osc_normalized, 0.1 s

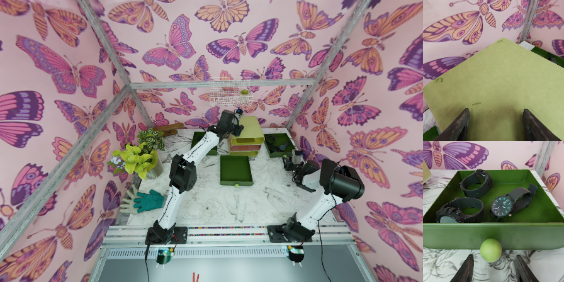R 416 -442 33, 93 6 -36, 6 -100 -1, 46. L 532 -97 238, 63 -62 -46, -70 -71 0, 61. Camera -47 69 797, 64 0 -77, -1 -100 -2

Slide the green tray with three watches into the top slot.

[0.015, 0.001, -0.002, 0.000, 0.000, 0.000, 0.00, 0.001, -0.001, -0.012, 0.001, 0.003, -0.006, -0.29]
